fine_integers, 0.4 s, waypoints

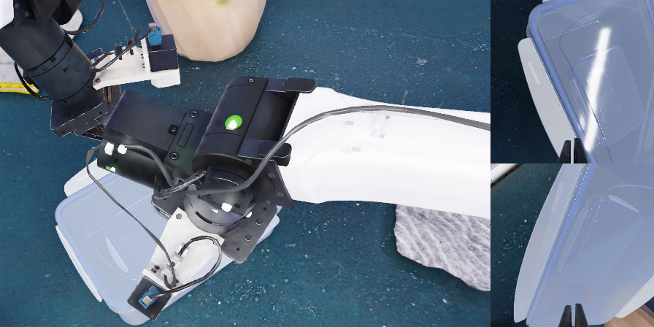R 147 42 138, 25 17 -96, 48 83 27, 0. L 256 142 124, -16 -44 -88, -94 -20 27, 0. Camera -129 -3 731, 50 1 -86, 2 -100 0
14685,4187,13812,7854,28203,3374,0,25583,14233,12438,21248,-16178,1924,0

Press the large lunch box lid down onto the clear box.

16649,4361,10497,8351,29313,3379,0,22579,15233,14181,22384,-11094,1257,1500
